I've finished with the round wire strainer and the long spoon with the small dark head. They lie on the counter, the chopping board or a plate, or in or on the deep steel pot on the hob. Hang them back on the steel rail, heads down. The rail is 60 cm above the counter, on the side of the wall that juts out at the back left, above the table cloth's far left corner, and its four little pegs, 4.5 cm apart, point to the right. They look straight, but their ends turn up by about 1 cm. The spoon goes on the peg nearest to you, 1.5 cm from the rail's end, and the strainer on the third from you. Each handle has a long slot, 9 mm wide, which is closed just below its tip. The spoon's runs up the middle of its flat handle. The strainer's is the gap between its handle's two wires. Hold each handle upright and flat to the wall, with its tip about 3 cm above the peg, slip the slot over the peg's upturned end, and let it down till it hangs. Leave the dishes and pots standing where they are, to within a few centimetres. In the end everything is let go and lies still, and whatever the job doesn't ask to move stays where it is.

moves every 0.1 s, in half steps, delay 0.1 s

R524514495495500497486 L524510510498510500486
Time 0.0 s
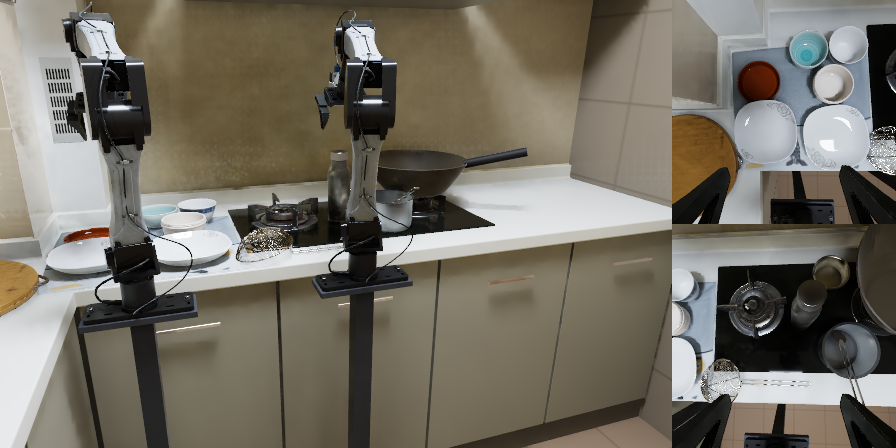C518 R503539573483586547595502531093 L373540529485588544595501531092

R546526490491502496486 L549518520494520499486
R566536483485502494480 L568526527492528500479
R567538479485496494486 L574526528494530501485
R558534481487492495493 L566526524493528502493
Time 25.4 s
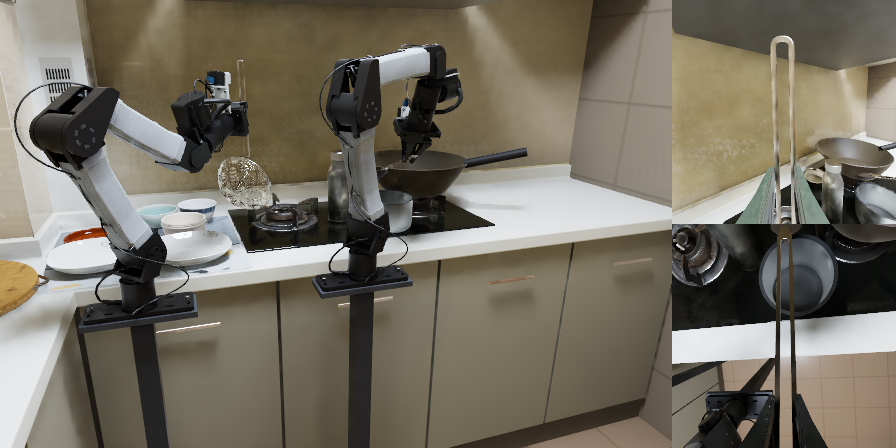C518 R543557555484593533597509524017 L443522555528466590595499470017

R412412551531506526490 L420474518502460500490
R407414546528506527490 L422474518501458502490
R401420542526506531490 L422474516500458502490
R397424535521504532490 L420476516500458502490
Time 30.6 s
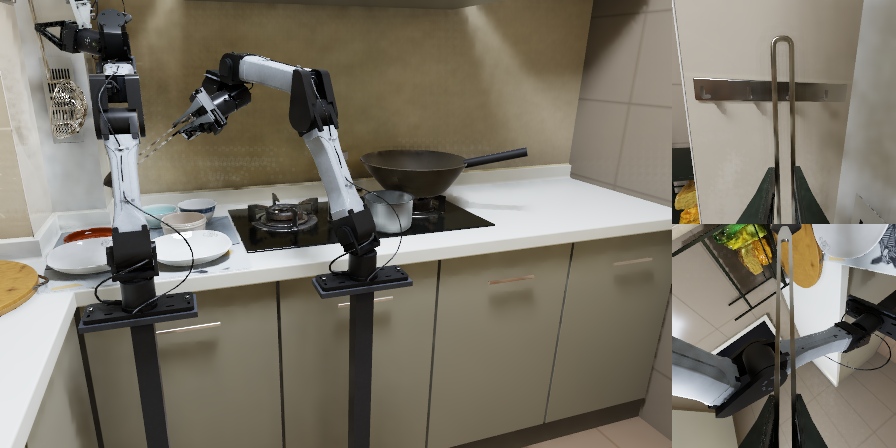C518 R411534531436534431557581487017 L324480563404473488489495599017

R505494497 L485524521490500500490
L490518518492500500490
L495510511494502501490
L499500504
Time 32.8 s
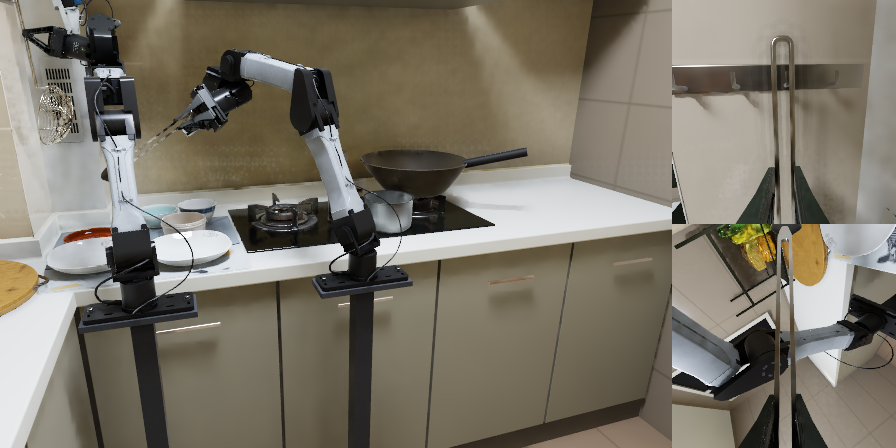C518 R411532530435533431555583488017 L317483562405473485484501599017

L484506508
L484516515
L489518520
L491518520
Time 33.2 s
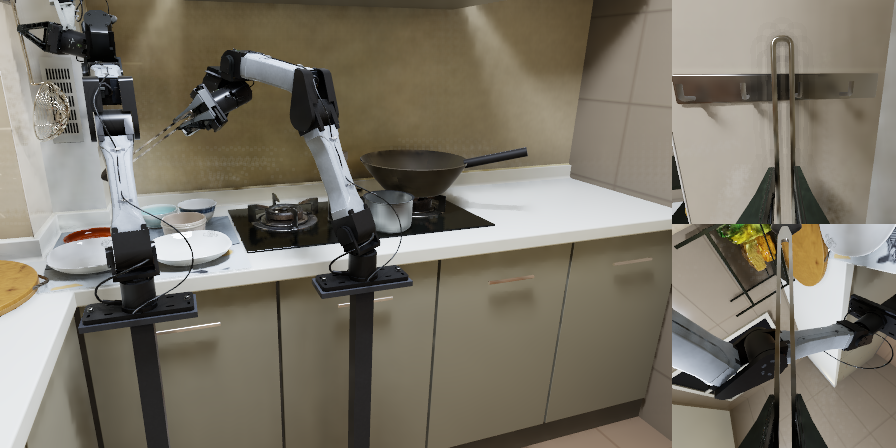C518 R411532530435533431555583488017 L315481560405473483482500598017

L491518520
L491518520
L491516519
L495510511
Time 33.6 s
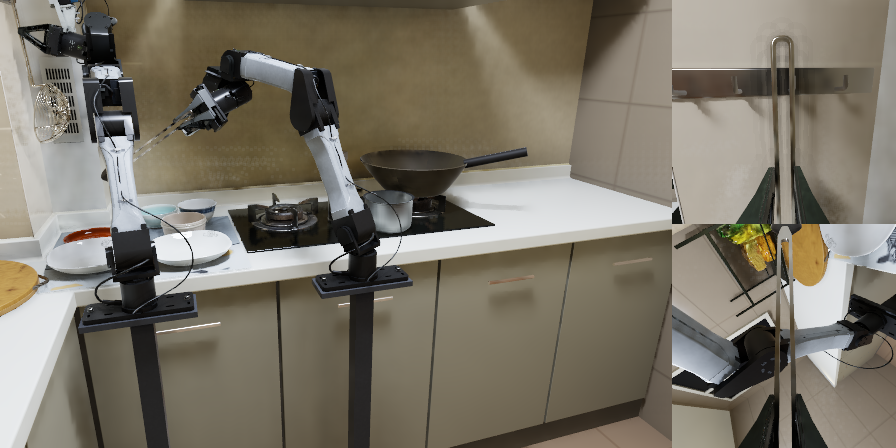C518 R411532530435533431555583488017 L315483561405473483482501598017

hold
L503494497
L503494497
L500496498
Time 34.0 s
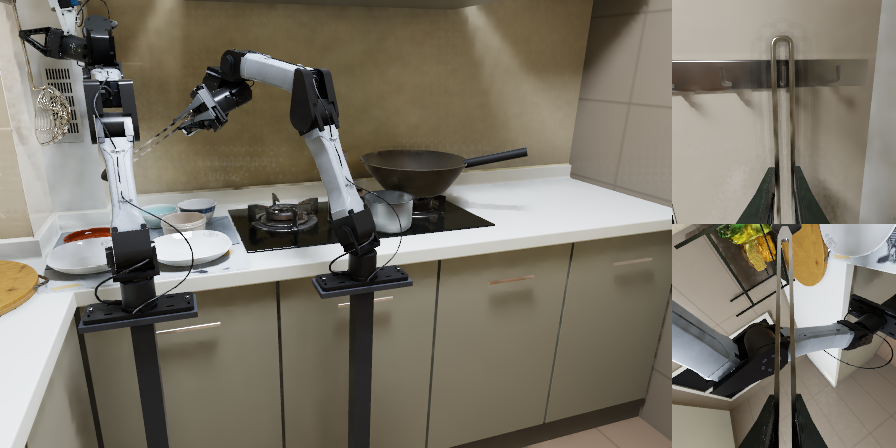C518 R411532530435533431555583488017 L314484562405474483482501598017

hold
hold
hold
hold
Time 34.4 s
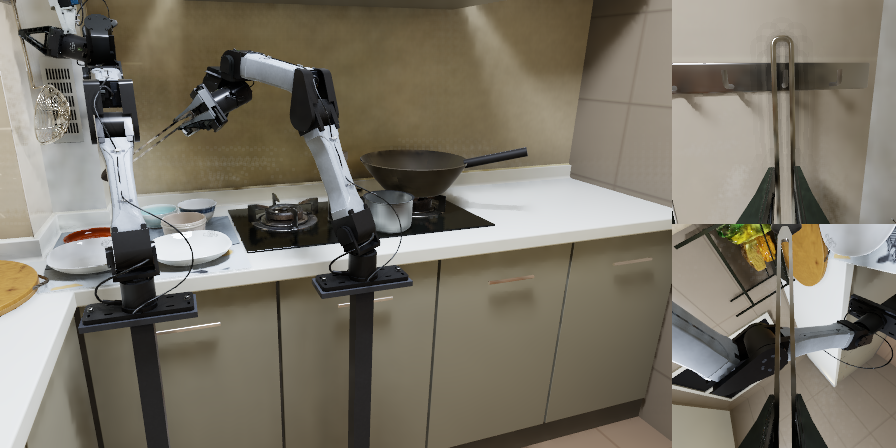C518 R411532530435533431555583488017 L314483562405473483483501598017

L498502500500498500490
L494502499
L490504498
L486506499498496500490
L484506498
L480508499498494500490
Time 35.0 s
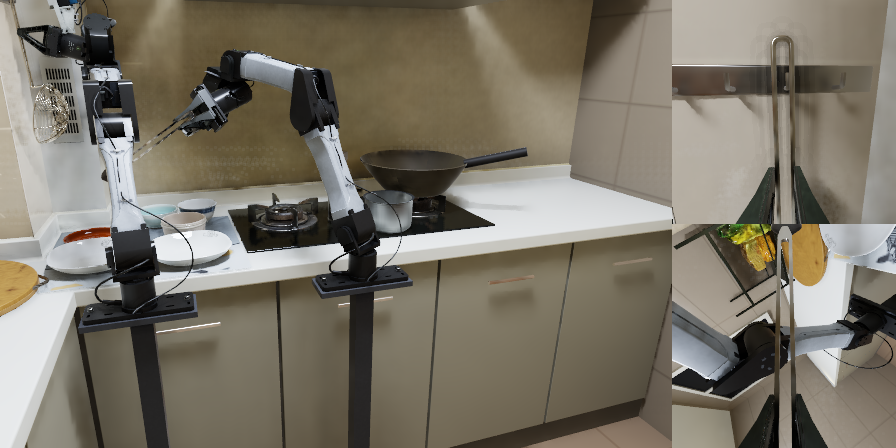C518 R411532530435533431555583488017 L314483562405473483482500598017

L481510495499494498490
L481512493497492497490
L489514495497494497490
L496518499
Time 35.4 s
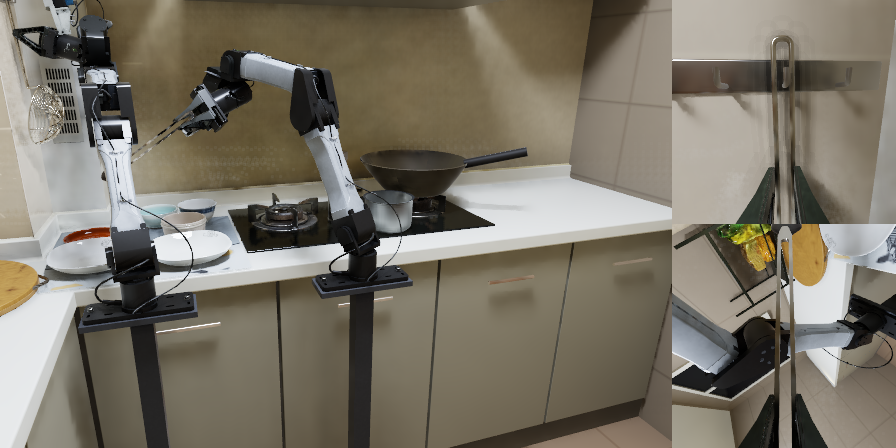C518 R411532530435533431555583488017 L311483562406472481481499598017

L498524500
L498532500
L498534500497496495490
L499526496495496495490
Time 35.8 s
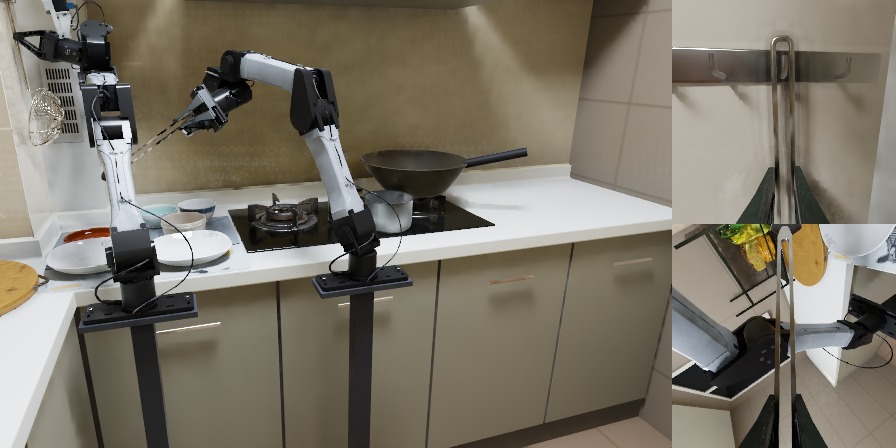C518 R411532530435533431555583488017 L311486562406471481481499598017

L502518492497496495490
L502518490497498495490
L504512491495498495490
L504504491
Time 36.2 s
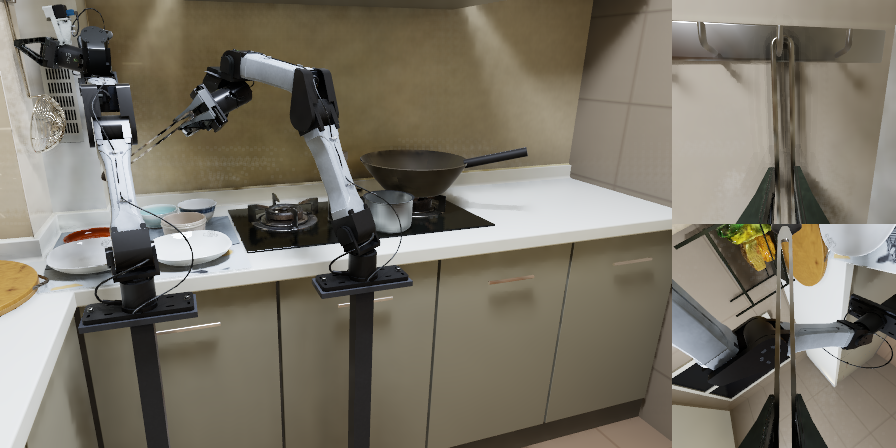C518 R411532530435533431555583488017 L310489563406473480480498598017

L508498492
L508498492
L508498492
L508498492
L506498493
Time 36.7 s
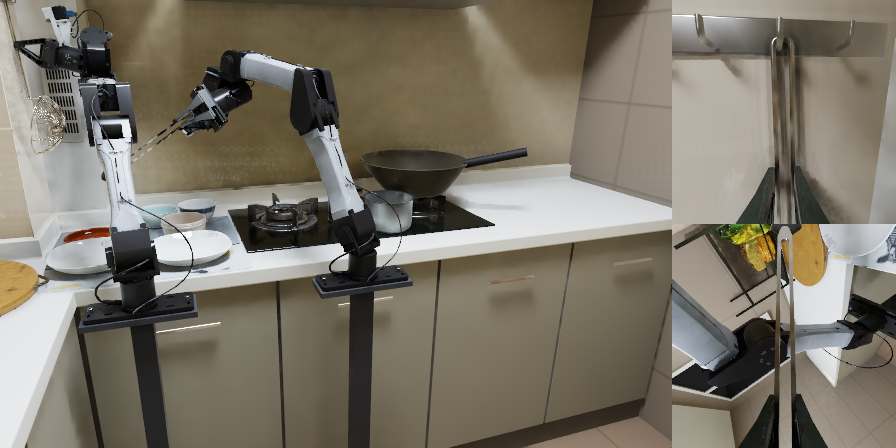C518 R411532530435533431555583488017 L310490562406473480480500598017

L506498493
L505498495
L503498495
L503498497
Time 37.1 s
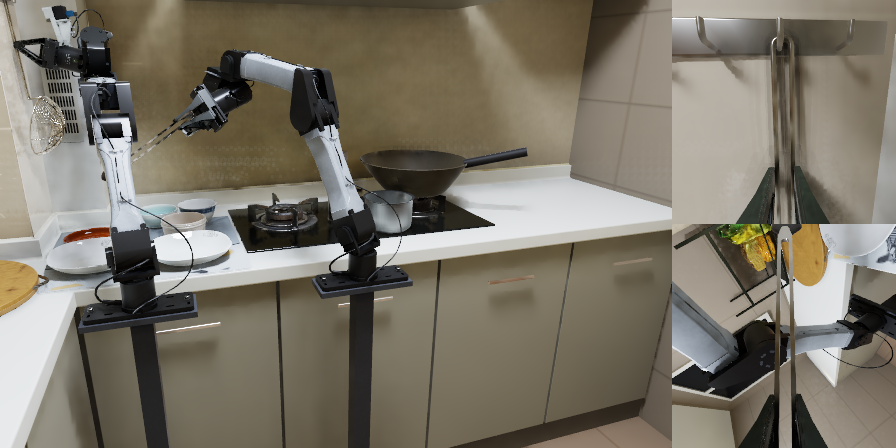C518 R411532530435533431555583488017 L310490562406473481480501598017

L503498497
L503498497
L501498496
hold
hold
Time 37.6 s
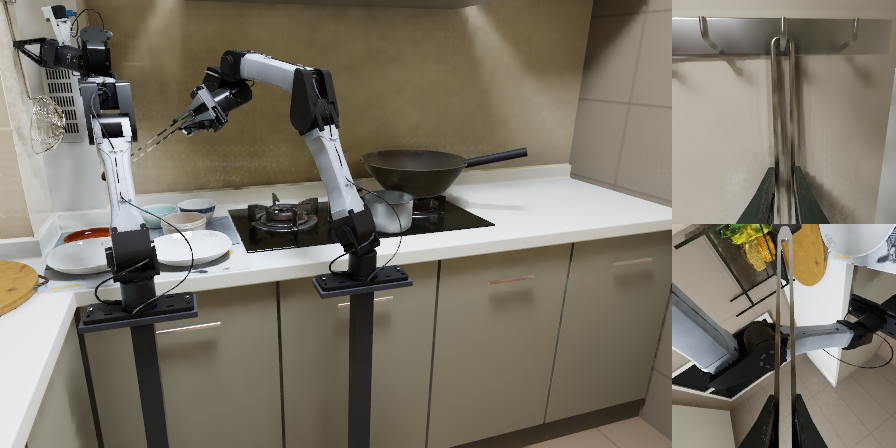C518 R411532530435533431555583488017 L310490561406474480479501598017

hold
hold
L500498500501500502526
L500498500501500502526
L501498502501500502517
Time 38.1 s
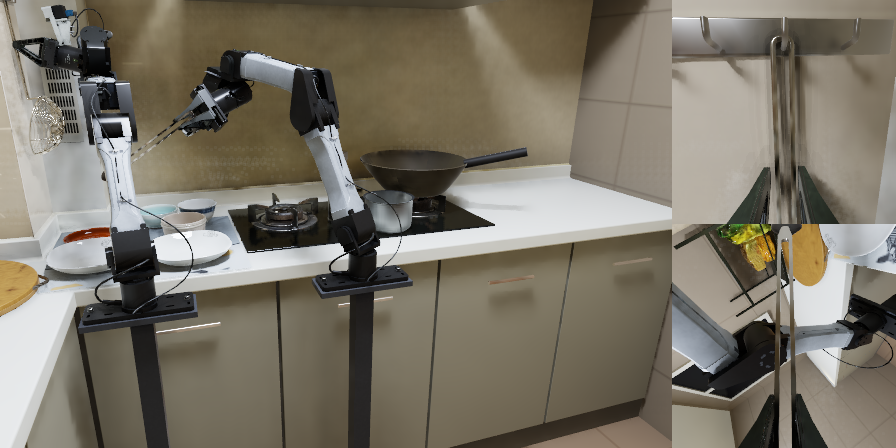C518 R411532530435533431555583488017 L310489561406474480479501598033

hold
hold
hold
L521500507500506500500
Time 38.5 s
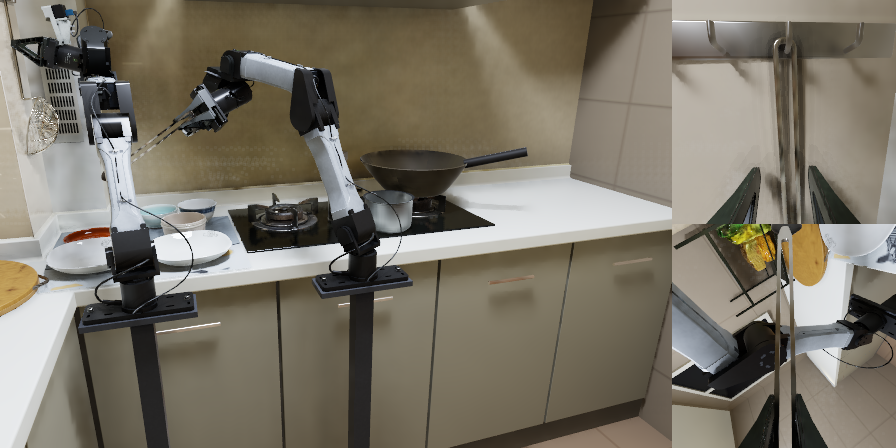C518 R411532530435533431555583488017 L311489561406473479478501598041

L544500513500512500500
L570502515496520501505
L589498513495526503505
L582502499490532508511
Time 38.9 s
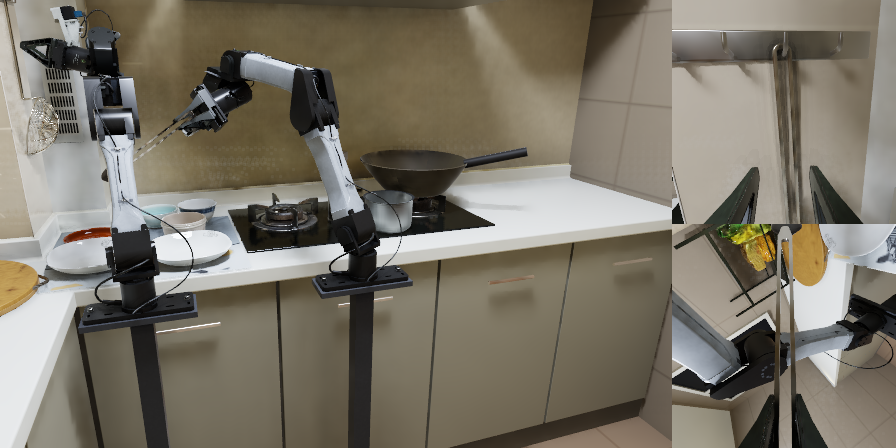C518 R411532530435533431555583488017 L317490562405474485484503599044

L571508488483534510509
L558520479480538514506
L557526479478542513500
L558534481478546515500
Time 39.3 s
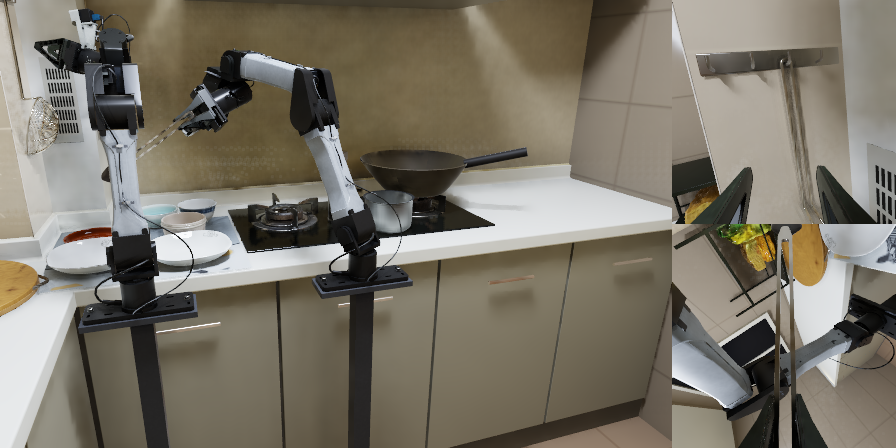C518 R411532530435533431555583488017 L329492557405470503499514599055

L558538481476548515500
L558544483476548513500
L558546483474548512500
L558546481476548513500
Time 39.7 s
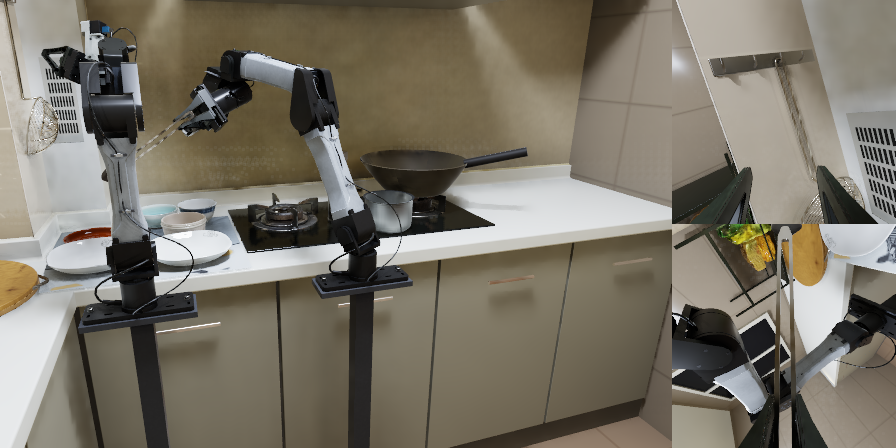C518 R411532530435533431555583488017 L338497550410466528518529594055

L556548481476548513500
L553550478474546512500
L555554478474546512500
L559558477474546512500
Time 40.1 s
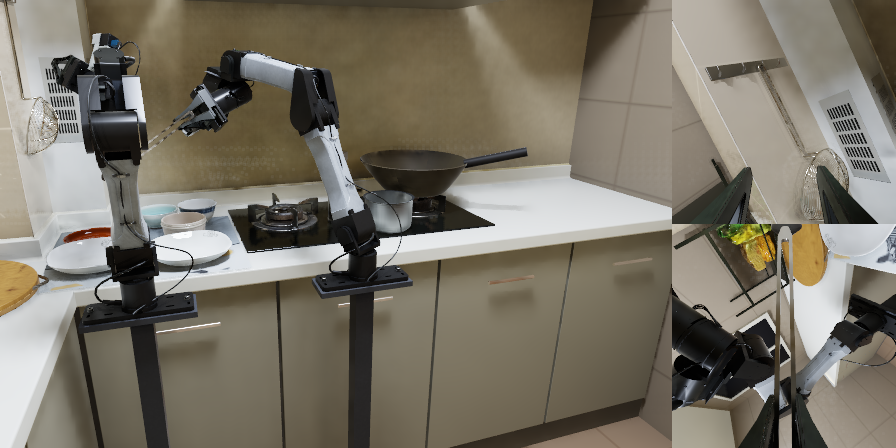C518 R411532530435533431555583488017 L348503542422466552536544583055

L563560478474548512500
L545548494482536508500
L547550495482534508500
L547566493478534507500
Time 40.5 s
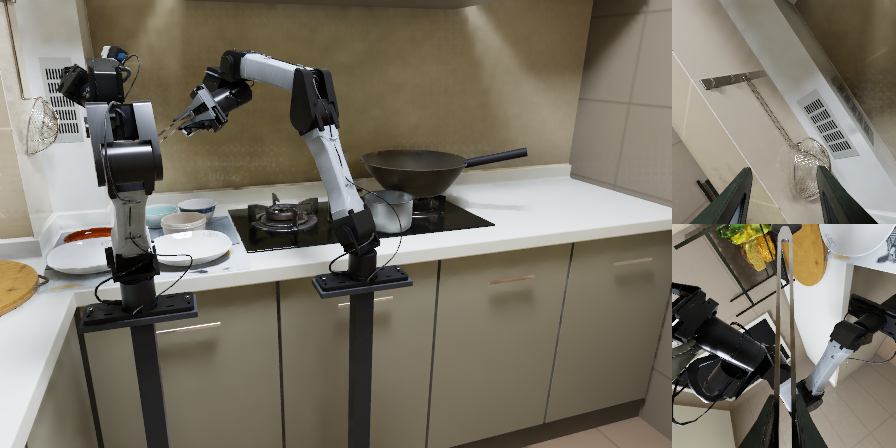C518 R411532530435533431555583488017 L357508536436466569547554570055

L539562491478528505500
L546556486482530508500
L551564485477532509500
L544568486478530507500
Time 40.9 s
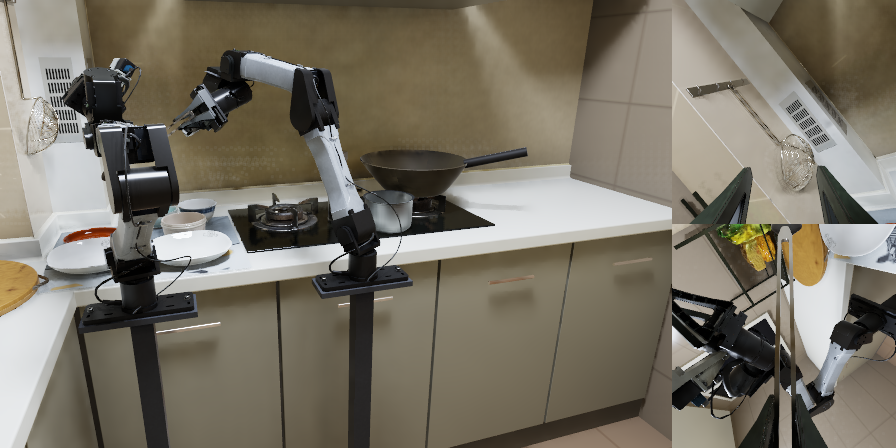C518 R411532530435533431555583488017 L364514531449470580553562557055

L550562487479530509500
L555566484477532509500
L550572487477530509500
L555568486479532509500
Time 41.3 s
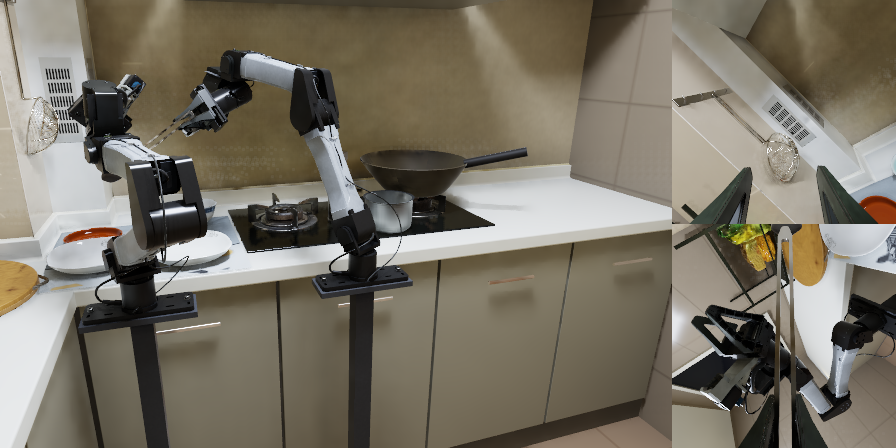C518 R411532530435533431555583488017 L373521525462474589555571544055

L561572486477532509500
L561570486477532509500
L562564488481532510500
L558562491482532508500
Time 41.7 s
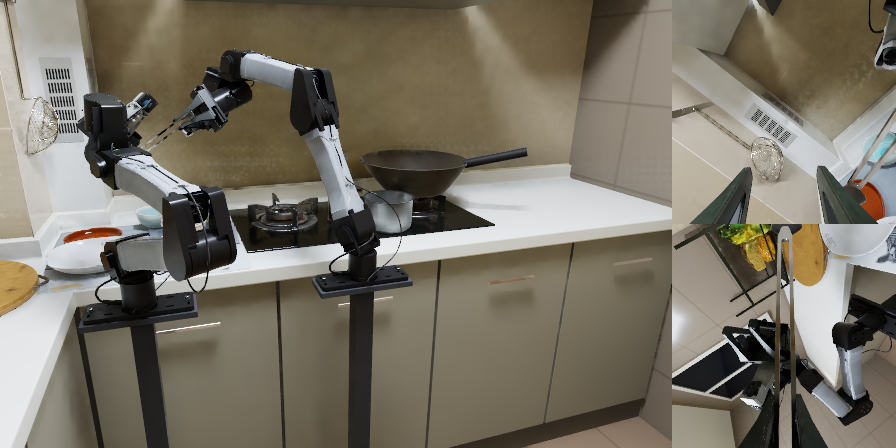C518 R411532530435533431555583488017 L383529520476480595555578530055

L550560496483530504500
L540550497485524503500
L534544506488526499500
L526536512490524498500
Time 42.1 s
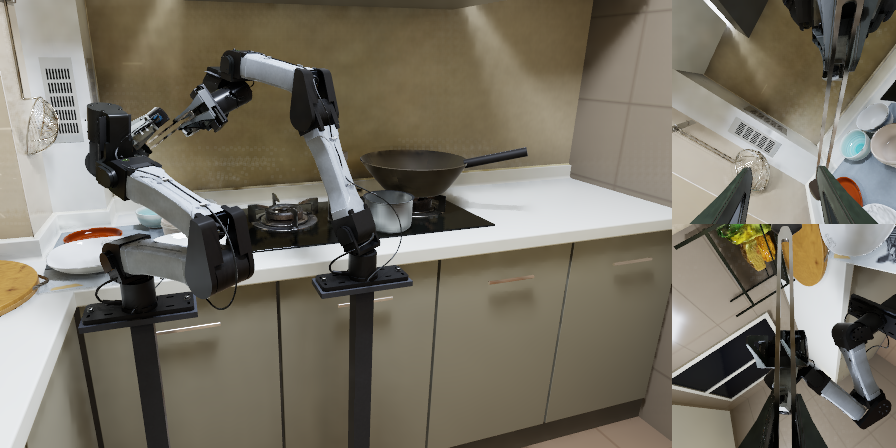C518 R411532530435533431555583488017 L391535518490485598553583518055

L517534516491522496500
L511530515491518496500
L505530515491514494500
L501528521492514492500
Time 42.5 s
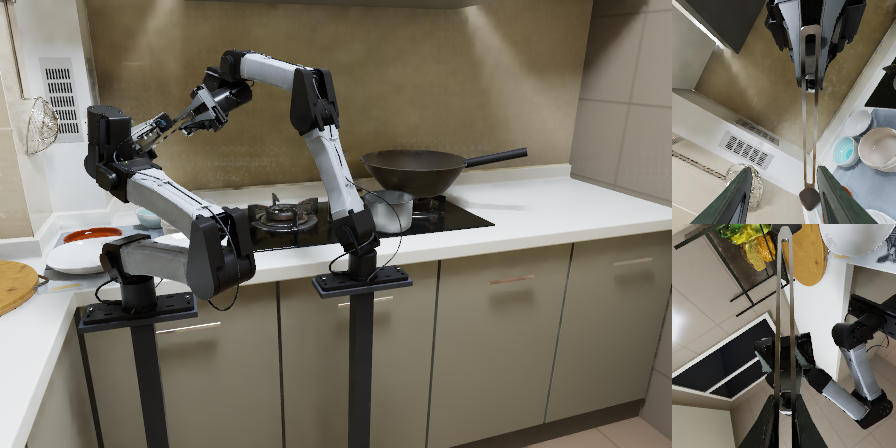C518 R411532530435533431555583488017 L396536519501487599551585511055

L498524524492514490500
L496524526493514488500
L492526523493510488500
L490526516491506487500
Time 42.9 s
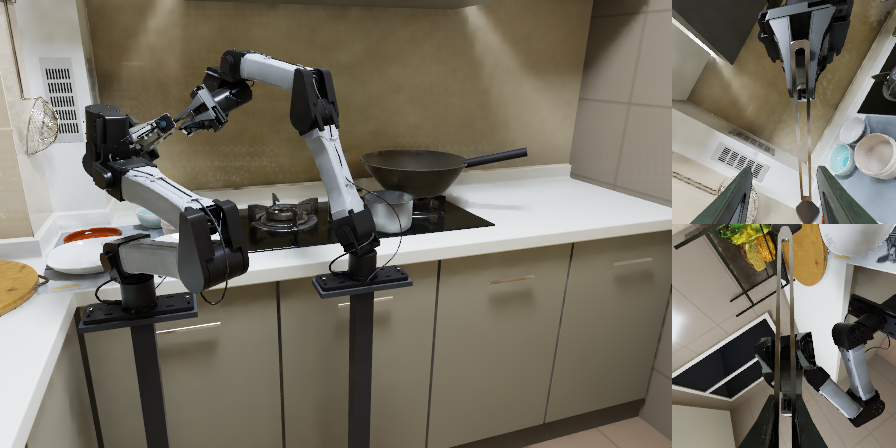C518 R411532530435533431555583488017 L397536521509487599551586507055

L488526514491502487500
L487522511492502490500
L487522511493500488500
L487522511493500488500
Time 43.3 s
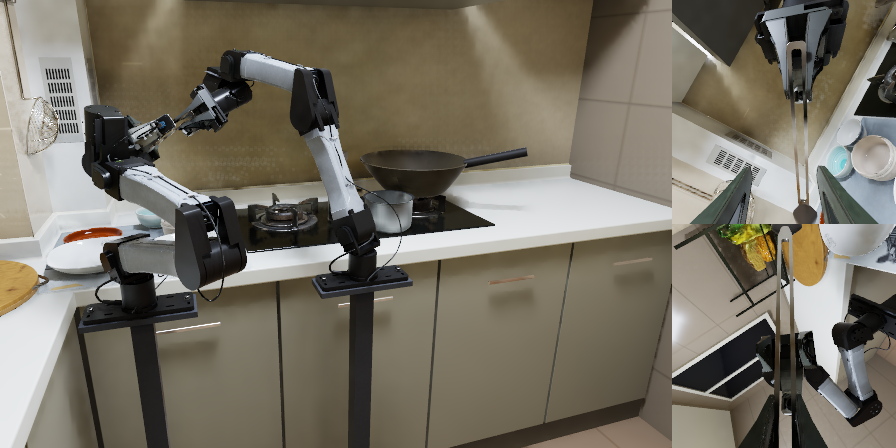C518 R411532530435533431555583488017 L398537521512489599552585504055

L488518507496498491500
L490512506498498493500
L495506503
L496500501
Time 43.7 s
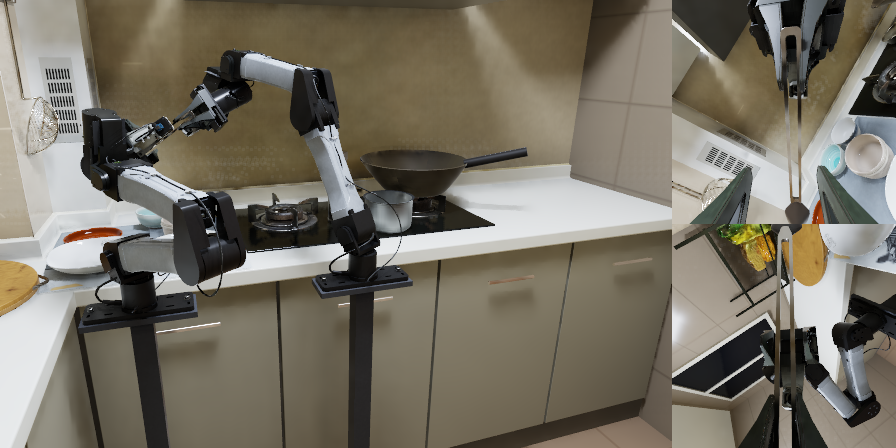C518 R411532530435533431555583488017 L397540522511490599554584502055

hold
hold
L498502501500508498500
L497504503502516499500
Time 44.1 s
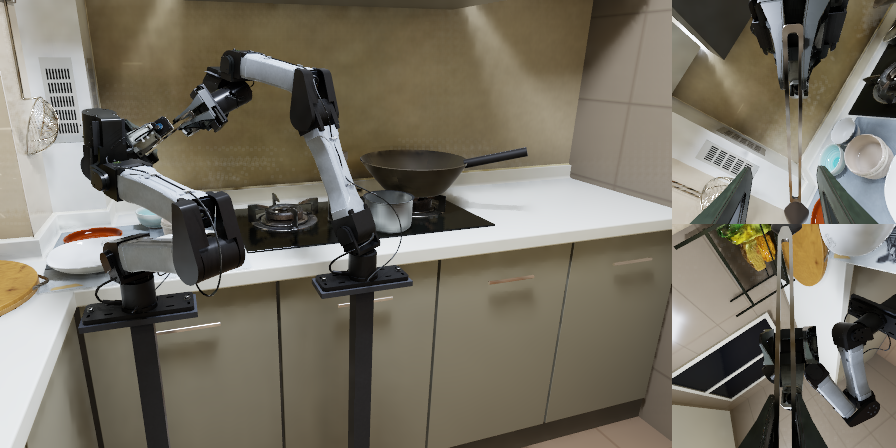C518 R411532530435533431555583488017 L396539523511489599554584503055

L499514504497526495500
L504522501494534490500
L509522498492536490500
L511528496487534485500
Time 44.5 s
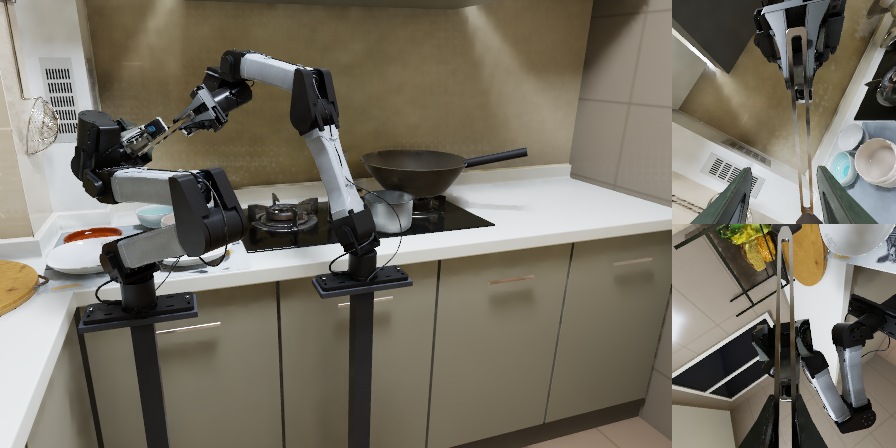C518 R411532530435533431555583488017 L395538524521485597550587503055

L511528498486528482500
L508524500486524482500
L506516508489514485500
L506512516489508485500
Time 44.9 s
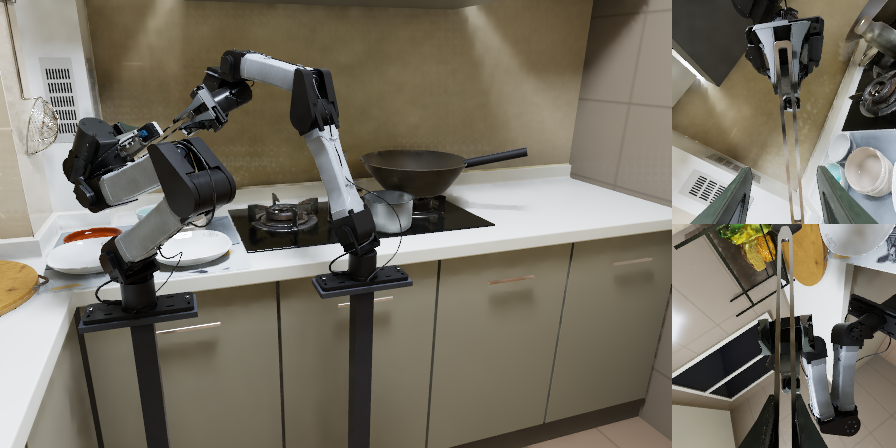C518 R411532530435533431555583488017 L396541524534487593552585493055

L514498526497502497500
L518478529509496514500
L512460528516490527500
L502456519518488527500
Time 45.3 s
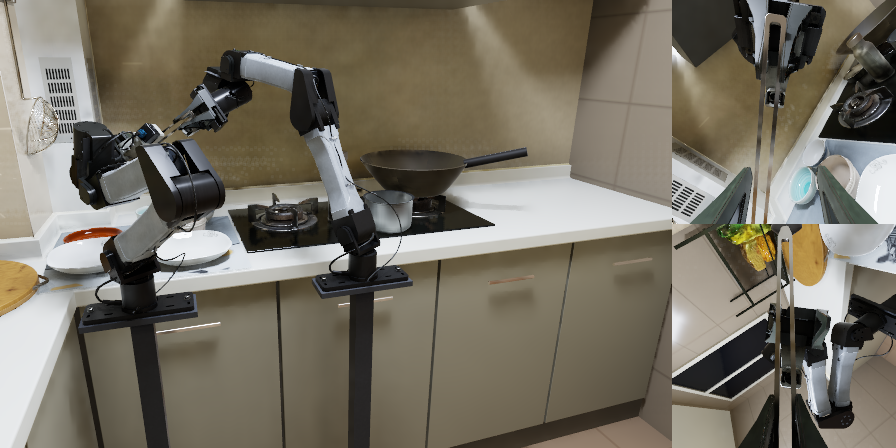C518 R411532530435533431555583488017 L398546528537491592564575482055

L498458516515490524500
L501462515512492519500
L505464515510496517500
L503468515511496515500
